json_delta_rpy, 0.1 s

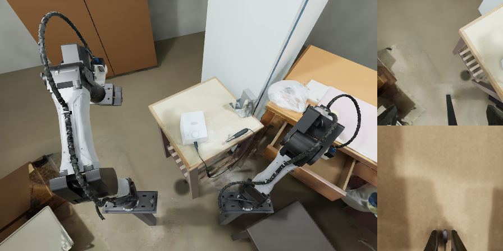R 199 -497 36, -19 -21 -96, -77 64 1, 16. L 274 283 308, 48 3 -88, 2 -100 -3, 93. Camera -171 6 835, 54 -1 -84, 0 -100 1

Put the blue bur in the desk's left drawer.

{"right": {"position": {"x": -0.1, "y": 5.2, "z": 12.5}, "rotation": {"roll": 0.8, "pitch": 0.6, "yaw": 4.3}, "grip": 0.18}}
